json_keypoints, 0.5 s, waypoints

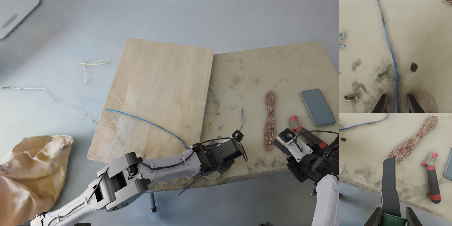R 257 -422 117, 51 2 -86, 57 -76 32, 31. L 294 -225 -14, 40 -39 -83, -69 -72 0, 26. Camera -5 -47 904, 45 2 -89, 5 -100 0
{"right": {"points": [195.6, -425.0, 220.2, 242.5, -402.8, 109.0, 271.6, -441.4, 125.3]}, "left": {"points": [245.4, -178.9, 86.0, 277.8, -241.7, -13.7, 309.7, -208.6, -13.5]}}

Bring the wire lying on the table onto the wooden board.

{"right": {"points": [195.5, -425.0, 220.2, 251.4, -414.5, 114.0, 262.8, -429.7, 120.4]}, "left": {"points": [244.5, -178.6, 97.5, 285.2, -231.5, -2.7, 299.1, -217.1, -2.7]}}
